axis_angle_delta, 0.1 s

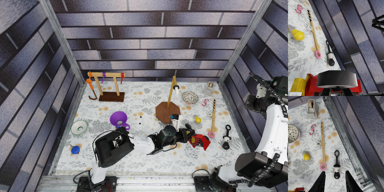R 291 -467 303, 50 -23 -84, -41 -91 0, 35. L 225 -200 154, 35 -92 -17, -44 -32 84, 16. Camera -120 59 893, 63 0 -78, 0 -100 0

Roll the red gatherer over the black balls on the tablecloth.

right position: -0.1 0.1 -0.3; rotation: 0.70 0.62 0.36 0.7; gripper: 3.5
left position: 0.1 5.1 3.2; rotation: 0.35 -0.79 -0.51 22.8; gripper: 0.0
